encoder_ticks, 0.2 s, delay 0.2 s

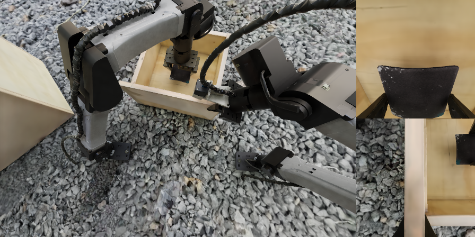R joints 43 69 57 -53 -18 -33, 167 -82 154, 8 51 -86, 99 -16 -1, 15. L joints -41 132 118 -78 -2 -32, 335 26 70, -1 5 -100, -15 -99 -5, 80. Camera 41 -7 557, 19 6 -98, 8 -100 -5
2537,2837,2701,1445,1839,1670,15,1581,3549,3391,1157,2027,1680,80

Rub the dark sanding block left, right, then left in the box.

2538,2844,2694,1451,1842,1665,0,1582,3575,3359,1205,2019,1684,77
